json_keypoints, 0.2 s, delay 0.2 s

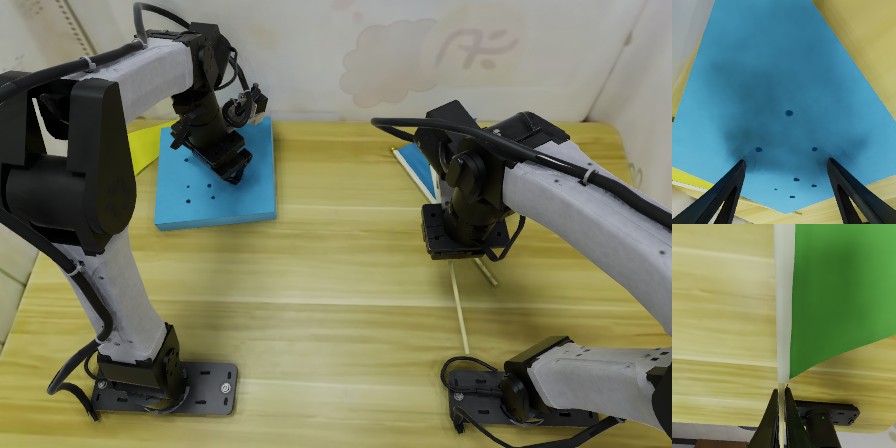R 181 -148 98, 0 0 -100, 10 -99 0, 5. L 355 218 43, 1 4 -100, -64 -77 -4, 79. Camera -78 -5 715, 44 3 -90, 3 -100 -1
{"right": {"points": [180.9, -148.6, 217.9, 180.1, -135.9, 97.9, 182.6, -160.6, 97.8]}, "left": {"points": [354.0, 213.8, 162.4, 323.7, 180.4, 40.7, 387.1, 256.6, 44.4]}}

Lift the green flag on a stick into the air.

{"right": {"points": [181.1, -148.5, 217.6, 180.3, -138.3, 97.6, 182.3, -158.2, 97.6]}, "left": {"points": [334.3, 157.3, 157.3, 300.9, 119.9, 37.4, 363.8, 197.5, 37.3]}}
